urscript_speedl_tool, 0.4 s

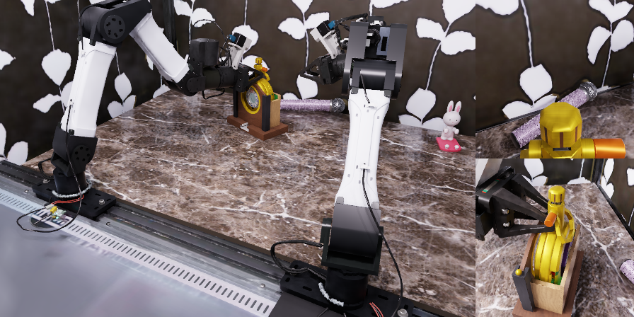R 180 330 1074, -77 31 56, 59 1 81, 32. L 47 361 1159, 79 13 60, 61 1 -79, 21. Camera 527, -1 48 88, 100 1 0

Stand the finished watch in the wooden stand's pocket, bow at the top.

speedl(in_tool([0.000, 0.000, 0.000, 0.00, 0.00, 0.00]), a=5) # right
rq_move(171) # right
speedl(in_tool([-0.005, -0.007, -0.001, 0.01, -0.02, -0.01]), a=5) # left
rq_move(162) # left
